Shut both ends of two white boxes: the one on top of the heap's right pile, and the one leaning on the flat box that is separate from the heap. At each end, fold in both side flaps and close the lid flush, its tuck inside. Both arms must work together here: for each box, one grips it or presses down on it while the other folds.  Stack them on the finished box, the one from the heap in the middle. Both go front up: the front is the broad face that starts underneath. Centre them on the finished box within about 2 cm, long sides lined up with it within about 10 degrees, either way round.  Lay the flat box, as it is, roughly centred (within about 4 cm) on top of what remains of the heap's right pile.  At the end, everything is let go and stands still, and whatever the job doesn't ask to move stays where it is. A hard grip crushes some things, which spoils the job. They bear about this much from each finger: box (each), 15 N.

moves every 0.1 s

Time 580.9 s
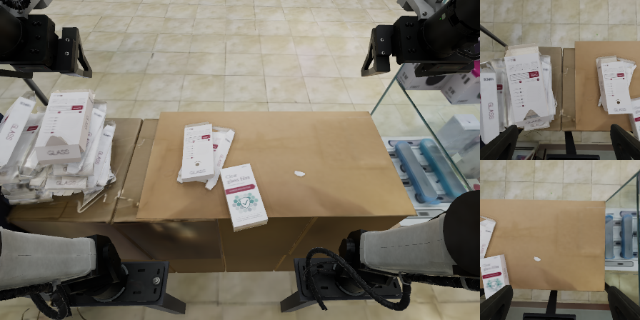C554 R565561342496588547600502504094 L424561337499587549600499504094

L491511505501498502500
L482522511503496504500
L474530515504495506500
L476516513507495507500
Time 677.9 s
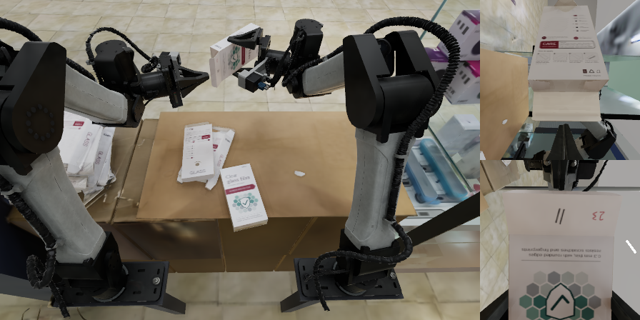C554 R492585391403502525499400502081 L481586372594500533499400504000

R510501505 L503497499
R509501505 L500498500
R508501504 L500498501
R508501504 L500498501
R508501504 L500498501
R507501504 L500498501
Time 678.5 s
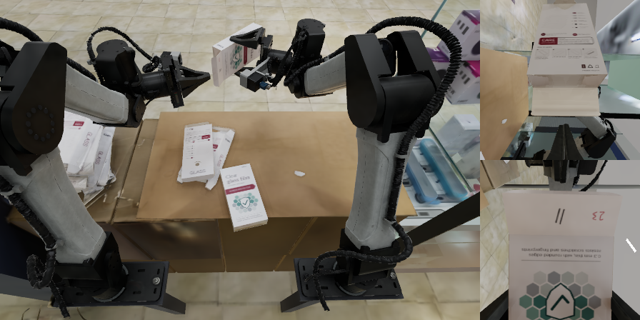C554 R494585392404502526499400502081 L482585371595500532499400503000

R504501502 L500498501
L500498501
L500498501
hold
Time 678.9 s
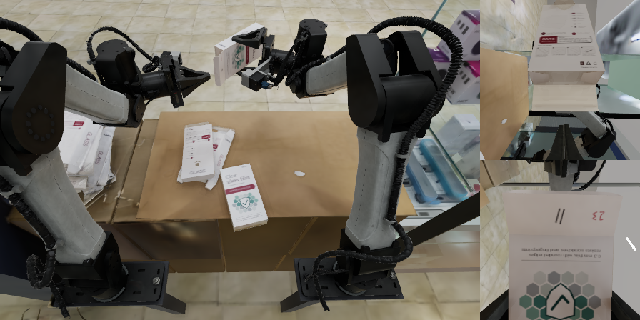C554 R495586393404502527499400502081 L482585371595500532499400503000

hold
L500498500
L500498500
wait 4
L506499498501502500500
L511500496501503500500
L511500496501503500500
R496499498 L506499498
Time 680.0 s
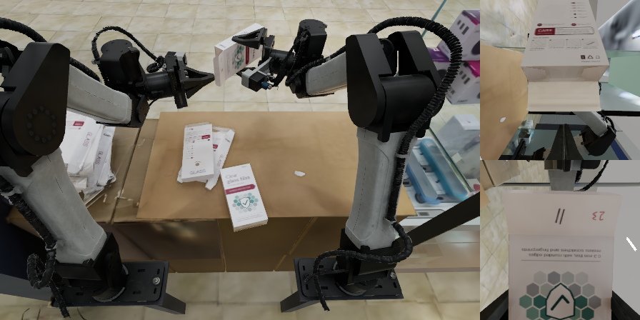C554 R495586393404502527499400502081 L485585370596500529499400503000

R493499496500499500500 L499499501
R492499496 L496500503
R491499495500498500500 L496499503501499500500
R489499494 L496499503
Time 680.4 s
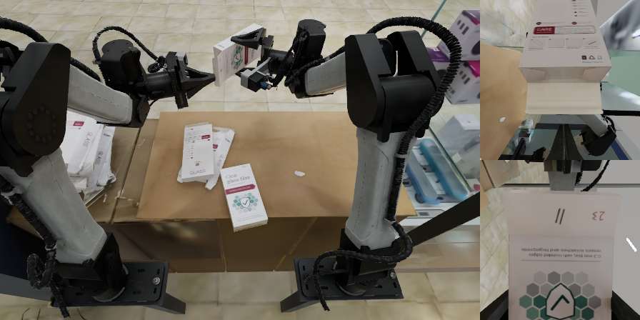C554 R494586392404502526499400502081 L485585370596500529499400503000

R490499494 L496499503
R491499495500498500500 L495499503
R493499496 L495499503
R494499497 L495499503
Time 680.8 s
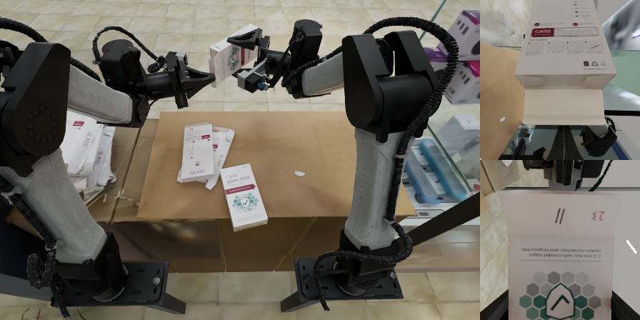C554 R492586391403502524499400502081 L485585370596500529499400503000

R495499497 L495499503
R496499498 L495499503
R497499498 L496499503
R497499499 L497499502
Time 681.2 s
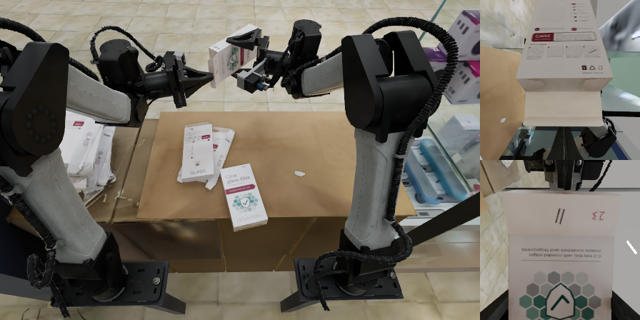C554 R491586391403502524499400502081 L484585370595500530499400503000

R497499499
R498499499
R498499499
hold
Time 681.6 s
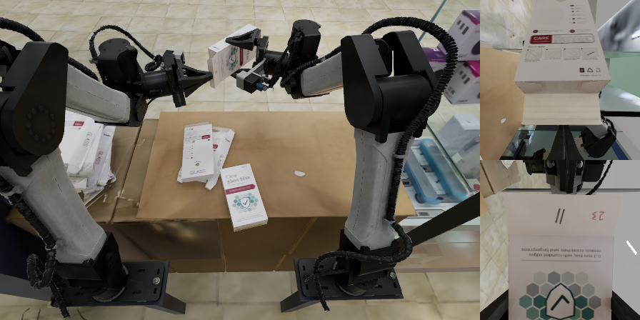C554 R491586391403502524499400502081 L484584371595500530499400503000

hold
hold
hold
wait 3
R498499499 L495501503500498500500
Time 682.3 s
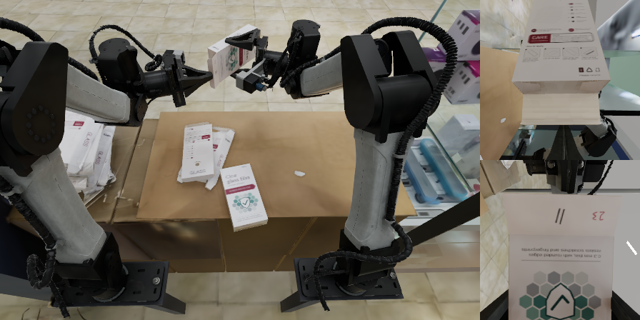C554 R491586391403502524499400502081 L484584370595500530499400502000

R497499497500499500500 L489501506500496500500
R495499496 L486501507500495500500
R494499496 L486501507499495500500
R493500495500498500500 L488502506499496500500
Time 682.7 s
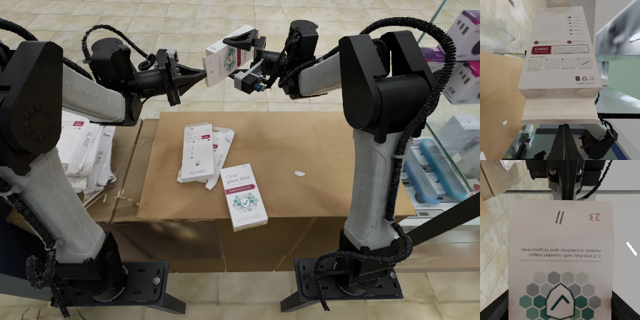C554 R489586390403502523499400502081 L479584372594500534499400502000

R492499494 L490501505499496500500
R492499494500497500500 L489501505499496500500
R491500493 L489501505499496500500
R491499493500497500500 L489501505499496500500
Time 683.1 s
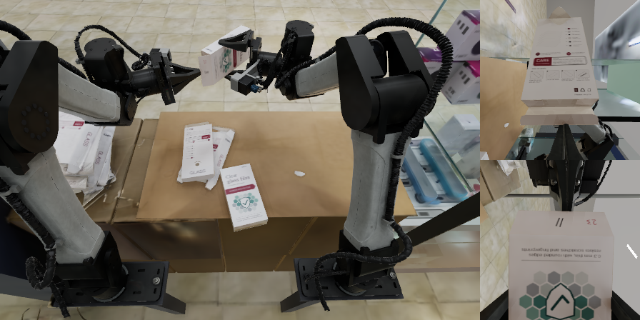C554 R486586388402502520499400502081 L476584374593500537499400502000

R491499494 L490501504500496500500
R492499494500498500500 L491501504500497500500
R492499494500498500500 L492501503
R493500495 L494501503499498500500
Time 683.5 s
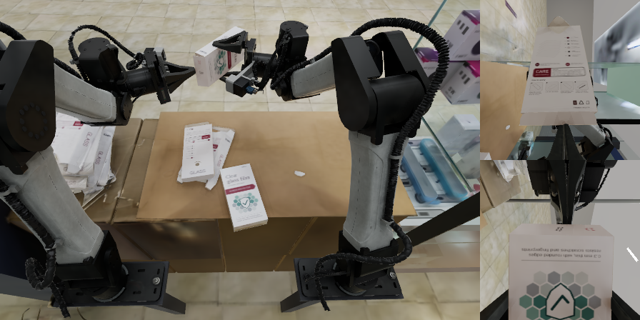C554 R483586386402502518499400502081 L473584375592499540499400501000

R494499495500498500500 L495502502
R496500496 L496502502499498500500
R496499496 L497502501
R495499496500498500500 L498503501
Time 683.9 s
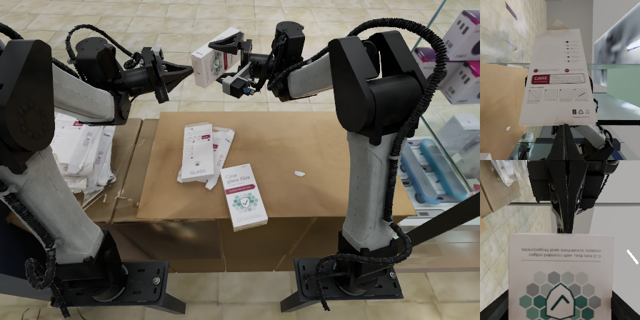C554 R481586385401502516499400502081 L472584375591499540499400501000

R496499496 L499502501
R498499498 L499503501
R499500498 L500503500
R499499498 L500502500
R499499498 L500502500
R499499498 L500502500
R499499498 L500503500
R499499498 L500502500
R499499498 L500502500
R499499498 L500502500
L500502500
L500502500
L500502500
L500502500
R512500507500503500500 L500502500
R525500515500506500500 L500502500
R537500522500509500500 L500502500
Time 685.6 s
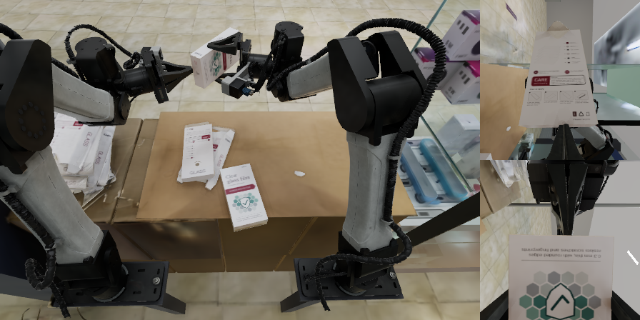C554 R481586385401502516499400502081 L471584375591499541499400501000

R535500521500508500500 L500502500
R521495515492510501500
R503490505485510501500
R492487499478512502500 L495499510500494505500
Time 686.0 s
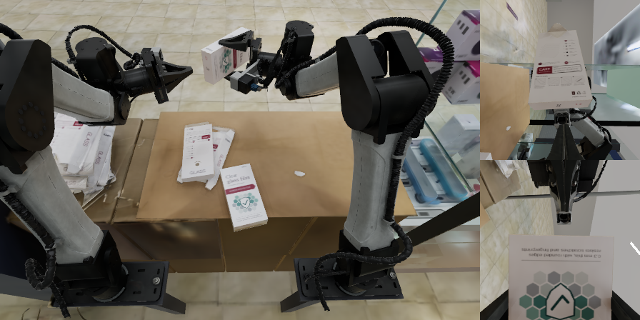C554 R487586388402502521499400506081 L471584375591500541499400502000

R489483497475514502500 L490497521501489510500
R491482498473516503500 L487495524501487515500
R495486501472518502500 L485487523504487519500
R498492500470519502500 L486490514503488522507
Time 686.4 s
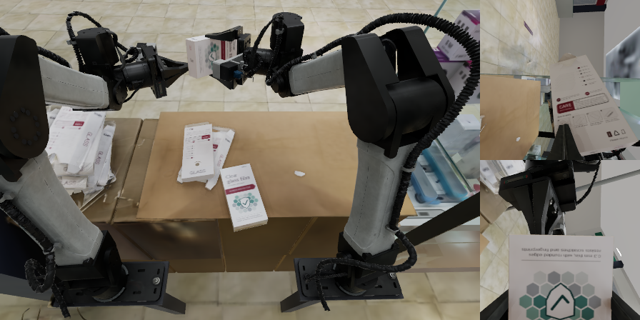C554 R479580383404506526502404527081 L469586381586510550509401504000

R499496499470519502500 L487497507501490523507
R501497497470520502500 L490503499498492524514
R502497496471520502500 L492505494497494525511
R505497495471520502500 L495503487497497525517
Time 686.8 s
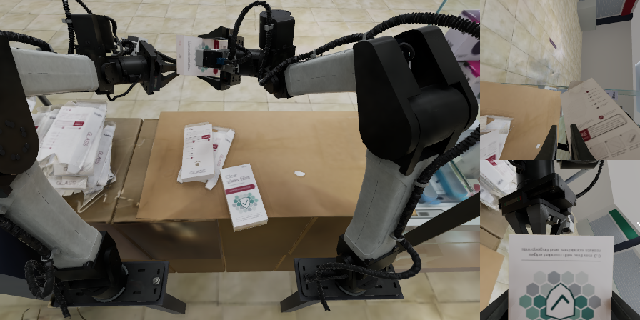C554 R474579378408514536508416554081 L464588383574533558534406510016

R506498493472520502500 L497501483497499525511
R508500492472521502500 L500501478497501525516
R509502490472521502500 L500501476496502525511
R509502488473522503500 L502501472496504524517
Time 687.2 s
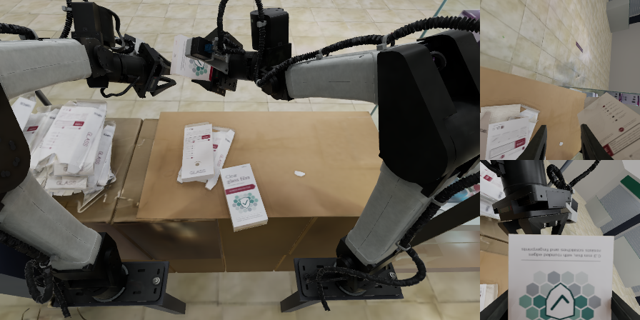C554 R474579373413525543517433573081 L460592378561554558556419517037

R508501486474522503500 L507501469495507524511
R508500483476522504500 L511501465495510522516
R508498482477522505500 L515500463494512522511
R508497481479521506500 L518499460494513520517
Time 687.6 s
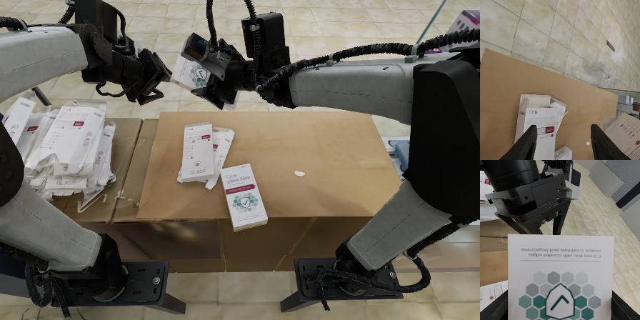C554 R476583365422539550530454583081 L456595372543572554575438523057

R507495480480521506500 L521498458493515519512
R507494479481521507500 L522498457493515518517
R507493478482522508500 L524497457493516518511
R508492478484522509500 L525497457493516517517
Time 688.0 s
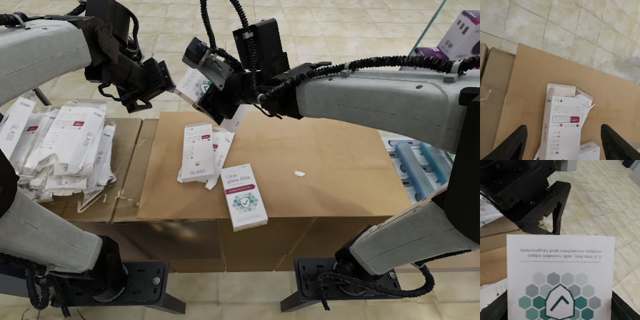C554 R479587356433552553546473585081 L453598365523584548589462524077

R508492478485522510500 L525496458493516516512
R509491479486523511500 L524496460494516515514
R509490480487523512500 L522496462495515516509
R511489481489524513500 L519496465496512517505
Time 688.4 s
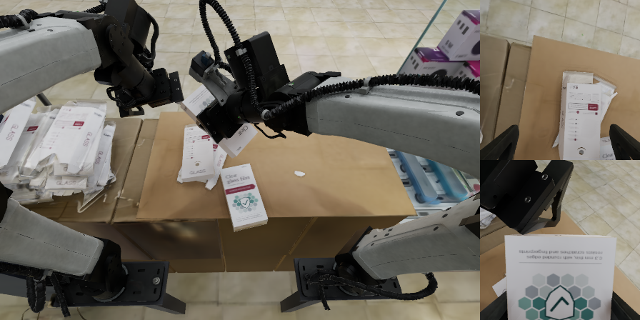C554 R484592345444563553562490578081 L454598357506589545597484519092

R513490482490525513500 L516498468497510517500
R515492484490527513500 L514500474497508511500
R517494485490528512500 L511502479497506505500
R520499486490529511500 L508503484496504501500
